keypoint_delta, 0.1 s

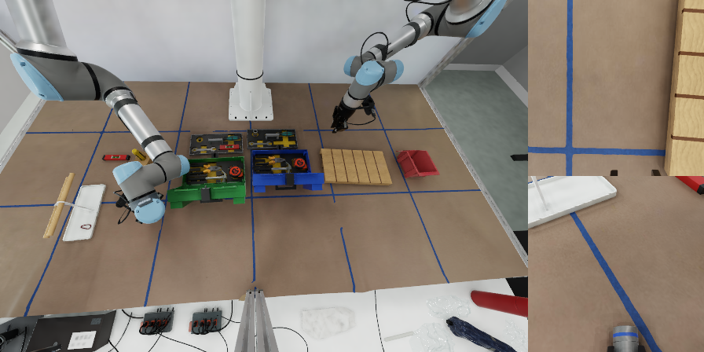R -465 788 202, -50 83 25, 44 0 90, 23. L 390 683 587, 0 100 0, 6 0 -100, 31. Camera 807, 5 91 42, 100 -5 0

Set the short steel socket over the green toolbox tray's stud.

R500486500510500521490500479 L500500500500500496499500505
